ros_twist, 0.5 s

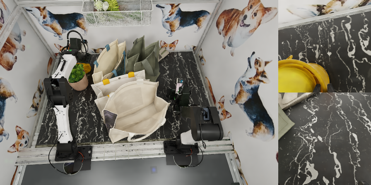R 363 -323 62, 87 -4 -48, -7 -100 -4, 91. L 610 274 112, 60 -4 -80, -19 -98 -9, 9. Camera -132 -48 921, 49 -3 -87, -6 -100 1

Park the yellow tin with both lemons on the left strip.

right_twist: {linear: {x: 0.000, y: 0.000, z: 0.000}, angular: {x: 0.00, y: 0.00, z: 0.00}}
right_gripper: {position: 0.091}
left_twist: {linear: {x: -0.002, y: 0.000, z: -0.005}, angular: {x: 0.00, y: 0.01, z: -0.01}}
left_gripper: {position: 0.000}
